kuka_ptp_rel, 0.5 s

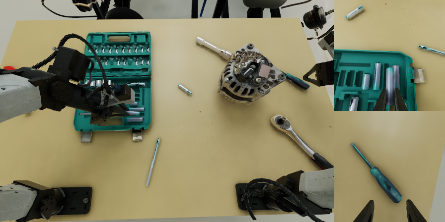R joints -34 106 75 -43 -16 -41, 358 -496 68, 38 7 -92, 17 -99 0, 46. L joints -18 90 48 -33 41 64, 246 116 61, -2 -68 -74, -100 -3 6, 12. Camera 67 -3 554, 34 -2 -94, -2 -100 1

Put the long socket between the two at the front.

R: PTP_REL {A1 -3.06, A2 7.62, A3 10.26, A4 -11.65, A5 -7.91, A6 -24.77}
R: GRIP(45.3)
L: PTP_REL {A1 0.10, A2 -0.05, A3 0.02, A4 -0.04, A5 0.11, A6 0.32}
L: GRIP(6.7)
